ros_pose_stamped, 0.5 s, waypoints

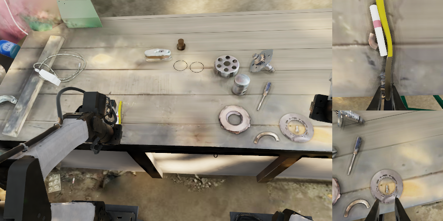R 325 -378 142, 54 -12 -83, -22 -98 0, 20. L 272 256 21, 26 0 -97, -3 -100 0, 13. Camera -2 -8 700, 49 11 -86, 6 -99 -9
right_pose: {position: {x: 0.3245, y: -0.3780, z: 0.1418}, orientation: {x: 0.951, y: -0.106, z: 0.289, w: 0.032}}
right_gripper: {position: 0.0199}
left_pose: {position: {x: 0.2715, y: 0.2559, z: 0.0207}, orientation: {x: -0.991, y: 0.015, z: -0.131, w: 0.000}}
left_gripper: {position: 0.0129}

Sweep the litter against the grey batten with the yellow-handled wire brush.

right_pose: {position: {x: 0.3243, y: -0.3781, z: 0.1416}, orientation: {x: 0.952, y: -0.106, z: 0.285, w: 0.033}}
right_gripper: {position: 0.0196}
left_pose: {position: {x: 0.2772, y: 0.3153, z: 0.0280}, orientation: {x: -0.975, y: 0.173, z: -0.134, w: -0.025}}
left_gripper: {position: 0.0000}
